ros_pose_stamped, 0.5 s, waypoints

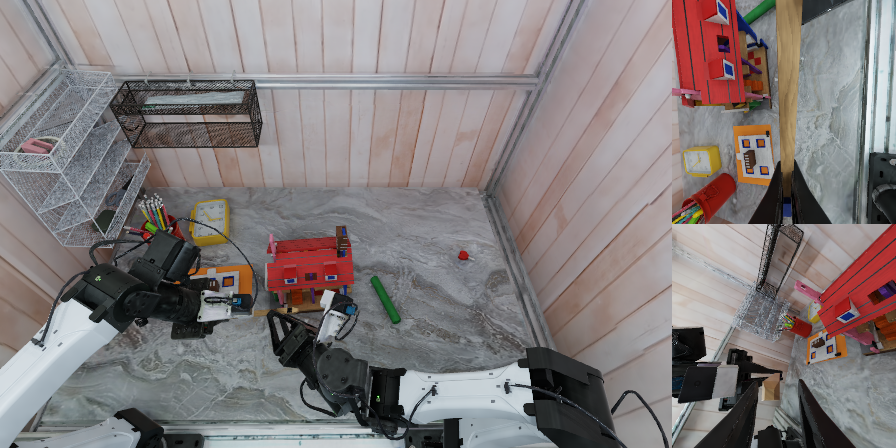R 172 35 249, 77 64 -7, 23 -38 -90, 38. L 195 153 216, 24 -38 -89, -96 1 -26, 9. Camera -124 -62 877, 64 -1 -77, -1 -100 0
right_pose: {position: {x: 0.1719, y: 0.0350, z: 0.2492}, orientation: {x: -0.716, y: 0.153, z: -0.419, w: 0.536}}
right_gripper: {position: 0.0385}
left_pose: {position: {x: 0.1951, y: 0.1528, z: 0.2160}, orientation: {x: 0.667, y: -0.708, z: 0.226, w: 0.044}}
left_gripper: {position: 0.0093}

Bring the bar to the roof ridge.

right_pose: {position: {x: 0.1808, y: 0.0477, z: 0.2496}, orientation: {x: -0.713, y: 0.151, z: -0.419, w: 0.542}}
right_gripper: {position: 0.0374}
left_pose: {position: {x: 0.1950, y: 0.1528, z: 0.2161}, orientation: {x: 0.667, y: -0.708, z: 0.226, w: 0.044}}
left_gripper: {position: 0.0000}
